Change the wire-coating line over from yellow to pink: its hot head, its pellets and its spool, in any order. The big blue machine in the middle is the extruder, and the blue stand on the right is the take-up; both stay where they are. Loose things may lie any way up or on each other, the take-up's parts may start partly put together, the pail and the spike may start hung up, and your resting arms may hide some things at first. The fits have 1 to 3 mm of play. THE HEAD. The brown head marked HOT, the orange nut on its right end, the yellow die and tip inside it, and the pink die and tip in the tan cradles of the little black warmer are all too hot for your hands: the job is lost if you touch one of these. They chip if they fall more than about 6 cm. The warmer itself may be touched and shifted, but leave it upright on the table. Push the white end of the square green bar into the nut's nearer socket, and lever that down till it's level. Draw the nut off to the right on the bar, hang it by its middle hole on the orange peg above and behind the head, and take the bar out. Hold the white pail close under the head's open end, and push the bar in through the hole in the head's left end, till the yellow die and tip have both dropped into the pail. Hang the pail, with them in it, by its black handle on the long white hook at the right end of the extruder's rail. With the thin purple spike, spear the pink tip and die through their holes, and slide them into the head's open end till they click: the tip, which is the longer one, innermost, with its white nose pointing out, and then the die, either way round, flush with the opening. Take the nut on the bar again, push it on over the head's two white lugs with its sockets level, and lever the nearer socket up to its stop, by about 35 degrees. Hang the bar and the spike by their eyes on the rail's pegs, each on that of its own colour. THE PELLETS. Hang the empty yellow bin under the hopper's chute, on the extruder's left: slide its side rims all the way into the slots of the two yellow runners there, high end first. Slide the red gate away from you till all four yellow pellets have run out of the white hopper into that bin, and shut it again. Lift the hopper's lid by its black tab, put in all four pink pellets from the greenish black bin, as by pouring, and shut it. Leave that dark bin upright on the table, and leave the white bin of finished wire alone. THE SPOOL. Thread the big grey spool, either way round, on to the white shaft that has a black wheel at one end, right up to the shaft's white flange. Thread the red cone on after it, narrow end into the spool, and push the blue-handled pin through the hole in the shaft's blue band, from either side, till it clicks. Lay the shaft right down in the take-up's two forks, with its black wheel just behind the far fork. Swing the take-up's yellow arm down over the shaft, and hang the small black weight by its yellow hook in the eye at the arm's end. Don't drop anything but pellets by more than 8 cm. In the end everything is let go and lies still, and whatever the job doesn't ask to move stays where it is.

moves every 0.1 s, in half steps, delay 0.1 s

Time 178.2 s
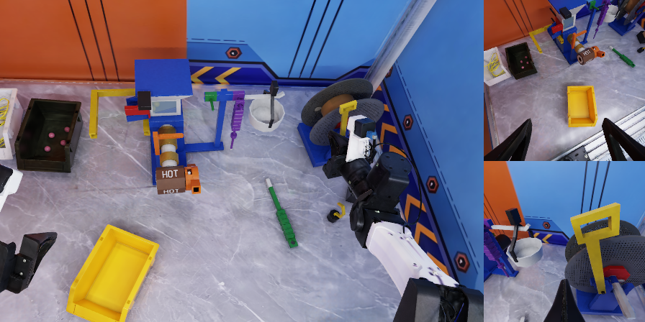C559 R576657365472518594596501528000 L443626293525573564593500464086

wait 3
R494508518493502501500
R488514535487504500500
R499508548484506500500
R512502548486506499500
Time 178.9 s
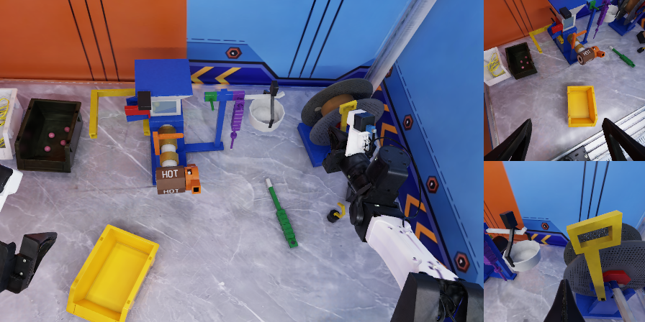C559 R575657370473520594596502527000 L443626293525573564593500464086

R540490534490504501500
R557482520491502502500
R569486512491498502500
R567492511493496501500
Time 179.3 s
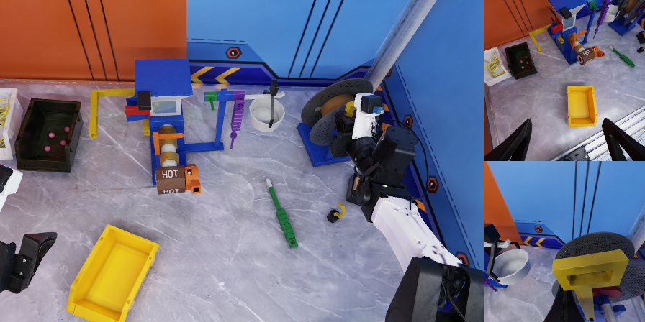C559 R583652375477522595597503523000 L443626293525573564593500464086

R560506511494492500500
R557520511493490501500
R557528511497490500500
R559526513502492499500
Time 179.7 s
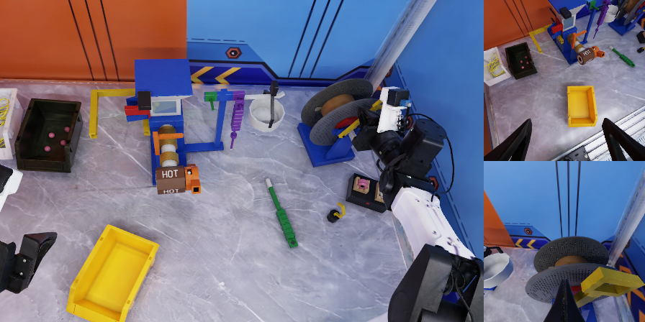C559 R596651378478523595597504522000 L443626293525573564593500464086

R552534511503492497500
R546532513506490495500
R526520509509490495500
R515518508509490495500
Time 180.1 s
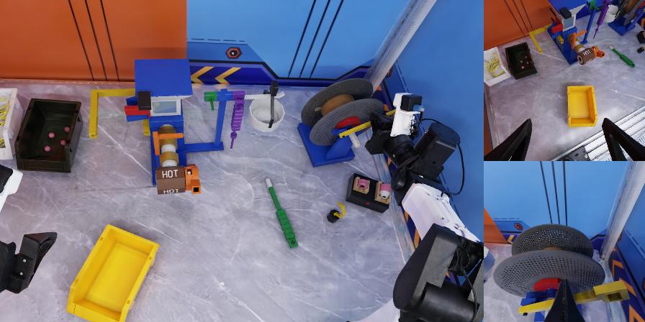C559 R605659380478525594597506522000 L443626293525573564593500464086

R507518505507492496500
R503518503506492495500
R504522502505494496500
R503524500505494496500
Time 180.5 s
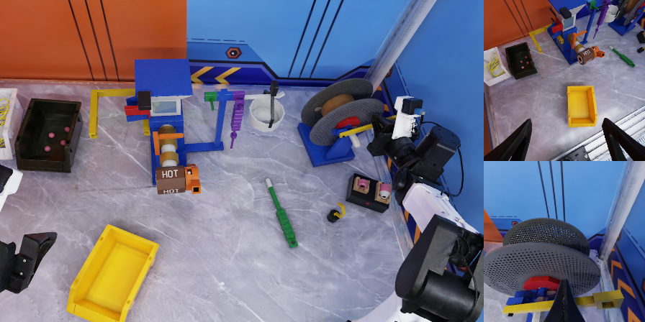C559 R607661381476523594597505523000 L443626293525573564593500464086

R503524500503494497500
R502524499
R500526497
R502524499
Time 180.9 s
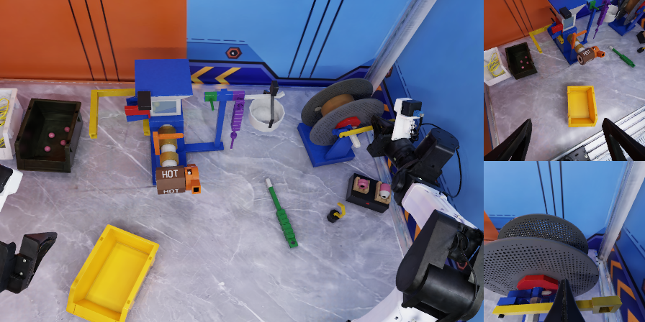C559 R608663382476523594597504524000 L443626293525573564593500464086

R502526499502496496500
R502528499
R500522497
R499518496
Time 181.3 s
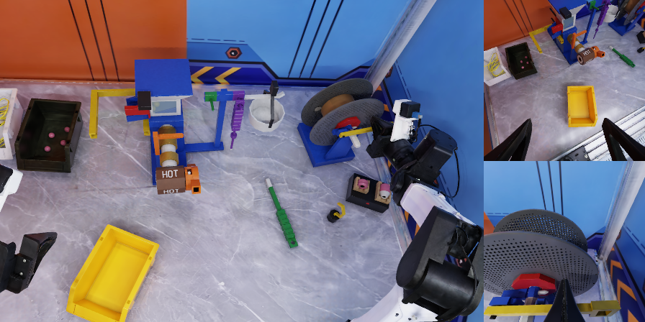C559 R608665383476522595597503524000 L443626293525573564593500464086

R499516493
R499514493
R499516493
R496516493
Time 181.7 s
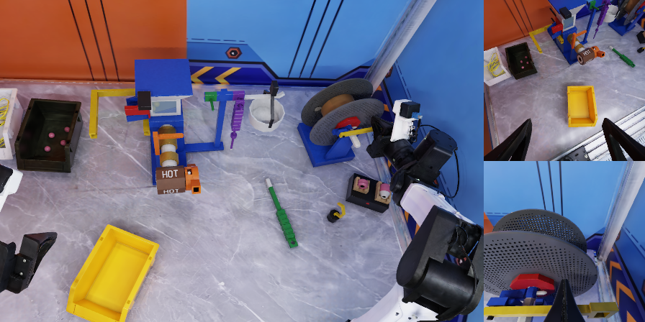C559 R609665383476521595597502524000 L443626293525573564593500464086

R495518494
R493514495
R496508498
R497506497
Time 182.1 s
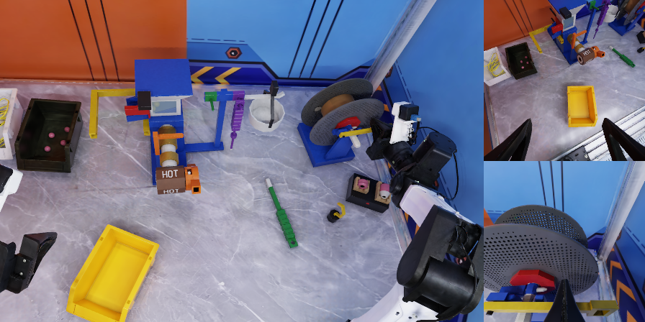C559 R608666382475521594597501525000 L443626293525573564593500464086

R499506498
R499506498
R499506498
R499506498
R499506498
R499506498
R499506498
R499506498
R499506498
R499506498
R499506498
R499506498
R499506498
R499506498
R499506498
R505484466
R510460436
R511460409492506499532
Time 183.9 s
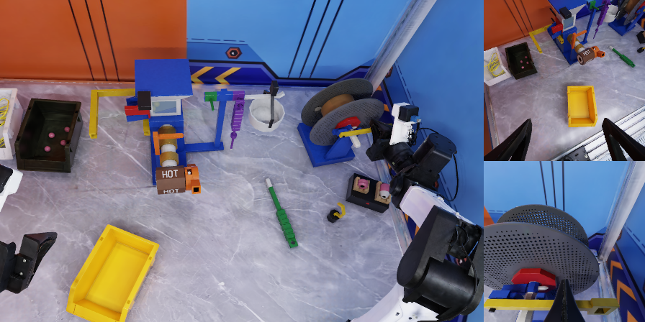C559 R609667376475524594597505524005 L443626293525573564593500464086

R508454403492510494532
R501448422496510490522
R495456427497502487500
R495472427494498487500
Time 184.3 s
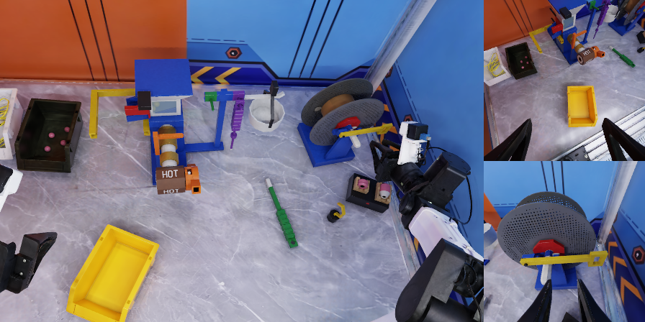C559 R608665364478531592597506521031 L443626293525573564593500464086

R493486424491496489500
R484496421490492488500
R477500422490488488500
R477502427491488487500
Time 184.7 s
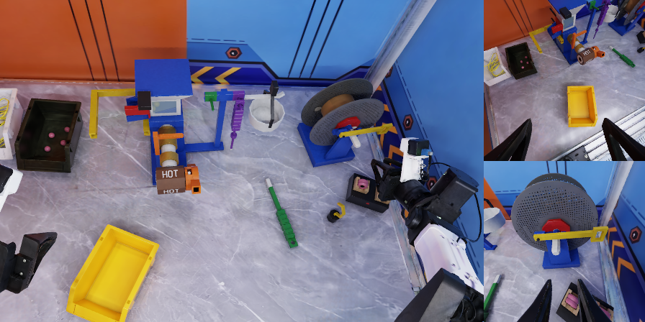C559 R607669351478541588597507521031 L443626293525573564593500464086

R475510432491488487500
R474518433490488485500
R475520437490490485500
R473524441490490485500
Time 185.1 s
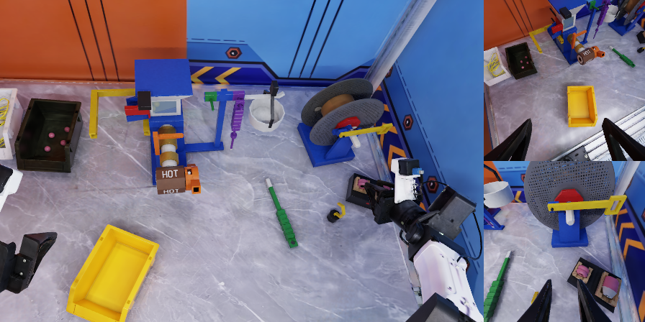C559 R602676339475551582597507525031 L443626293525573564593500464086

R475528447491490484500
R481528453493492485500
R492514470497494484500
R496508483501496486500
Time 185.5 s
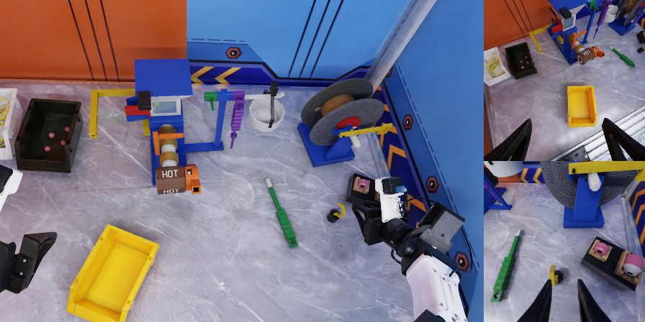C559 R596684330472559576595508530031 L443626293525573564593500464086

R498504491503496485500
R496506493504498486500
R499502498505498485500
R500496503507498486500
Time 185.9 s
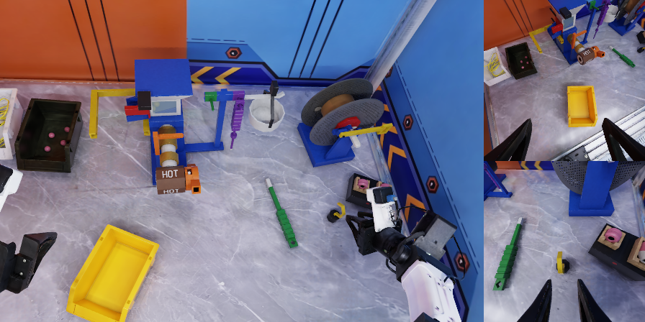C559 R594690326471562573595508530031 L443626293525573564593500464086

R504488510509496487500
R506484513511496485500
R506484513511496485500
R503488513511498485500
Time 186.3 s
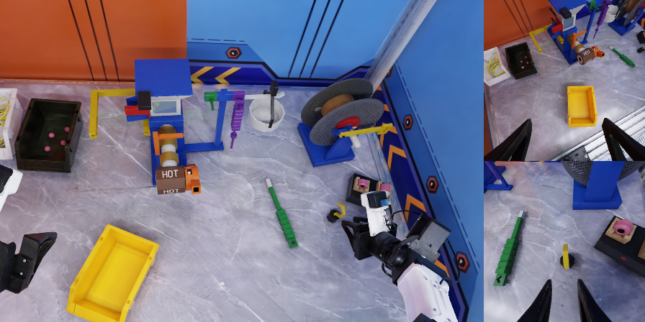C559 R593692325471564571595508532031 L443626293525573564593500464086

R505488512509498487500
R507482515512498487500
R513474518512500487500
R514472519514500488500
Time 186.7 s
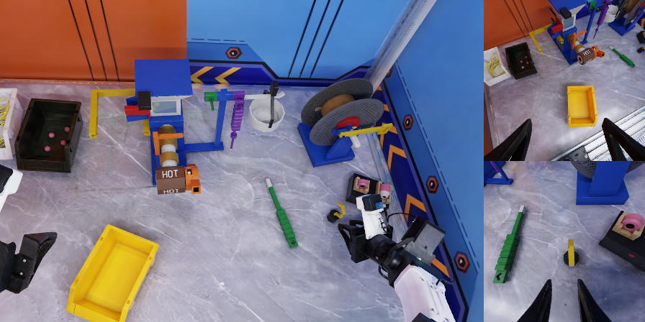C559 R592694324471565570594507532031 L443626293525573564593500464086

R511470519514500488500
R511470519514500488500
R511472519514500488500
R512476516511500491500
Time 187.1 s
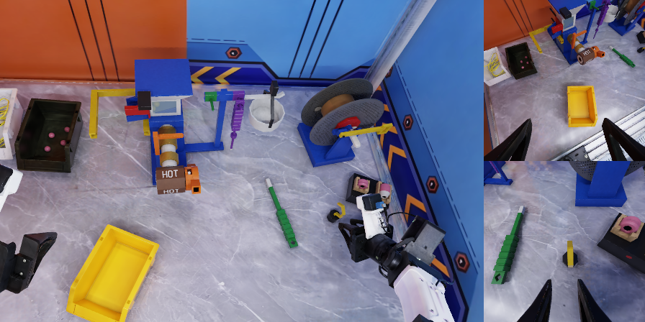C559 R592693325472564572594504533031 L443626293525573564593500464086

R508484512508500493500
R507488508
R505490506
R504492505
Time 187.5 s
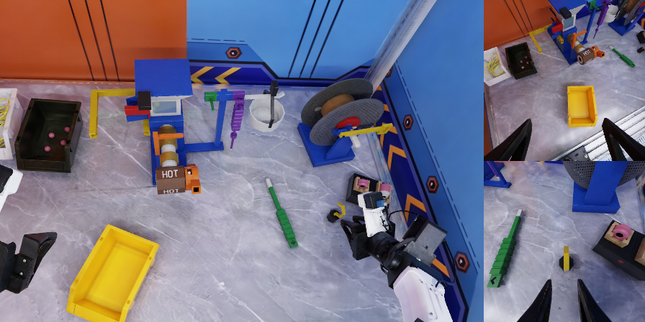C559 R593692326474563574595501533031 L443626293525573564593500464086

R504494505
R503494503
R503494503
R503494503
R503496503
hold
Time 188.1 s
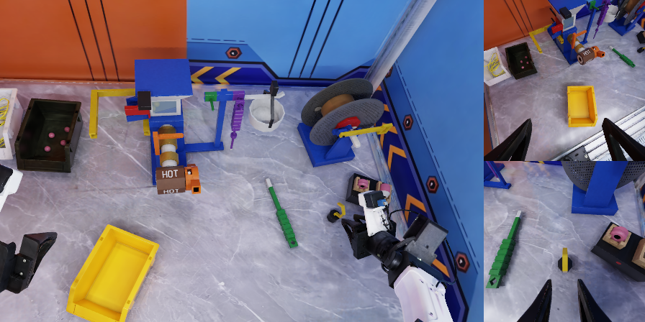C559 R593691326474562574594500533031 L443626293525573564593500464086

hold
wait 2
R497520505495500504500
R494534511491500508500
R493544514489500509500
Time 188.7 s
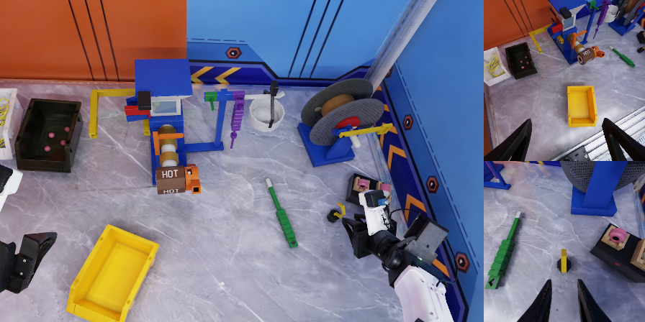C559 R593692327473563573594501533031 L443626293525573564593500464086

R493540517492500507500
R496528520
R496522520
R496518514501502502500
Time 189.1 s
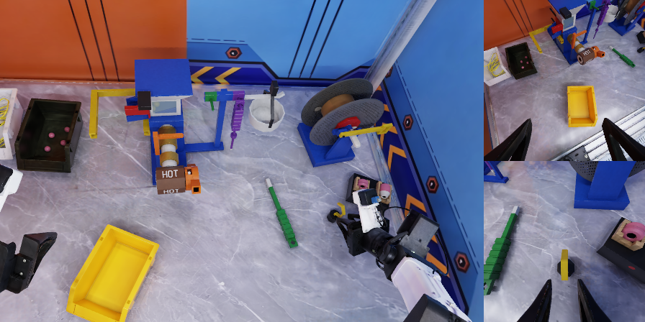C559 R592697329471564571594504535031 L443626293525573564593500464086

R496518511
R494520508500502500500
R491526508
R490528506498500501500
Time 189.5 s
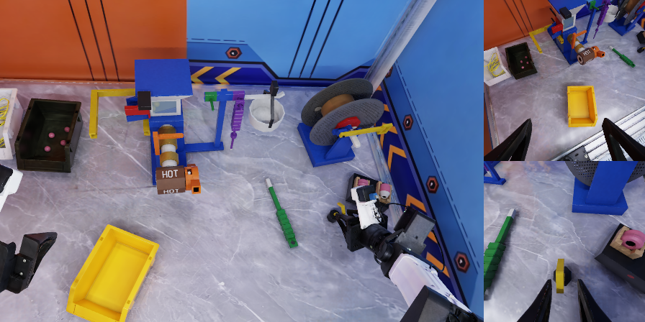C559 R592697332472563573594501535031 L443626293525573564593500464086

R493528501
R493526495495502504500
R492522491495502504500
R491522489494502505500
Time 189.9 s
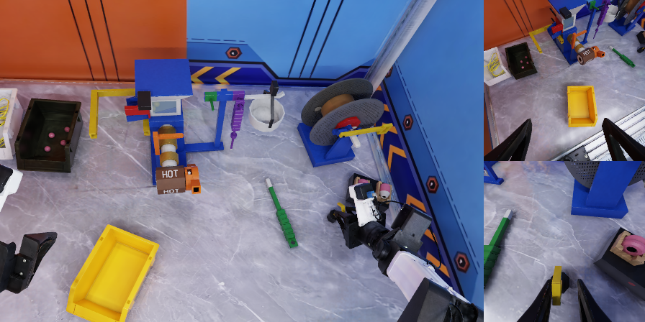C559 R593698334473562574594499535031 L443626293525573564593500464086

R490524488492502507500
R488524486492502507500
R491522487494502505500
R495514491
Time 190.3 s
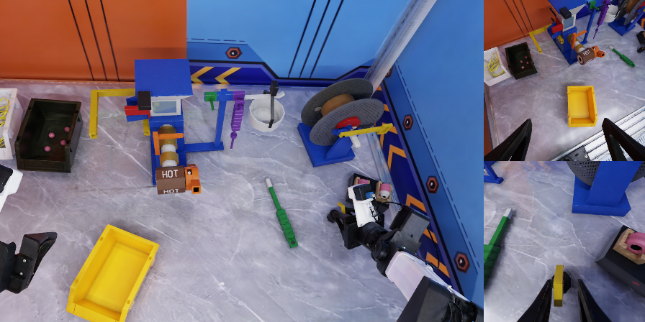C559 R591700333472563573594502535031 L443626293525573564593500464086

R499506498
hold
hold
hold
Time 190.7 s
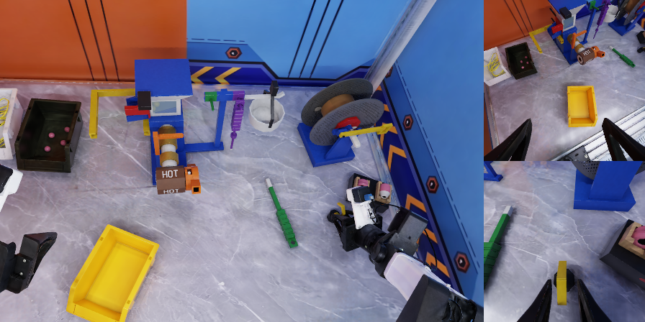C559 R591701333472563572594502534031 L443626293525573564593500464086

hold
R499500498500500500468
R499500498500500500468
R499500498500500500487
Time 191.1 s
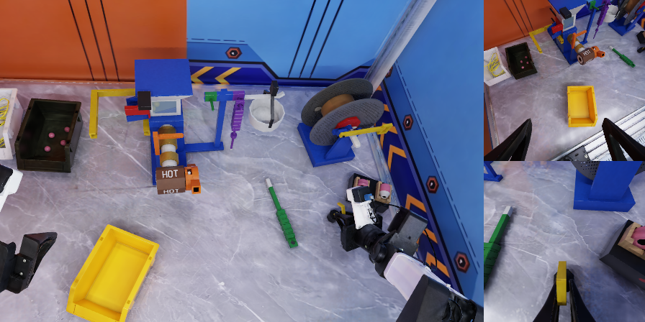C559 R591701333472563573594502534007 L443626293525573564593500464086

R499500498498500501494
R499500498498500501494
R499500498498500501494
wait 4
R503452503502500499494
R505404509506500498494
R520370514506508495494
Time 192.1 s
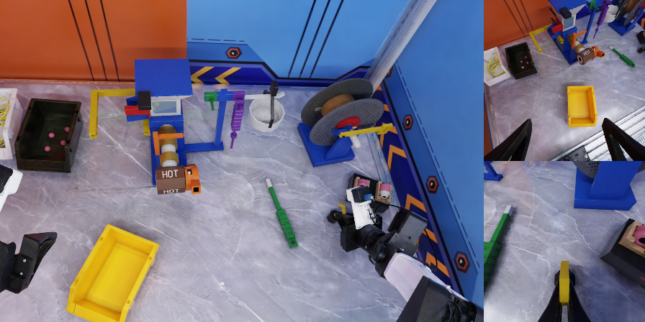C559 R591698331472565571594504533007 L443626293525573564593500464086

R536350527509516489494
R547364530503524492494
R552382529498530494494
R557416541496530495494
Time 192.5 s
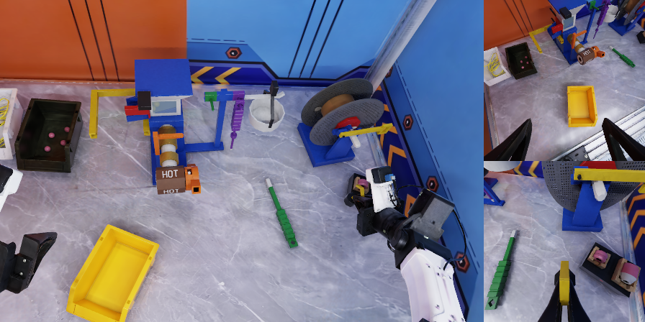C559 R597677336481563575597499525007 L443626293525573564593500464086

R563440554497528497494
R560464557497524497494
R563474564503522497494
R567466571512520492494
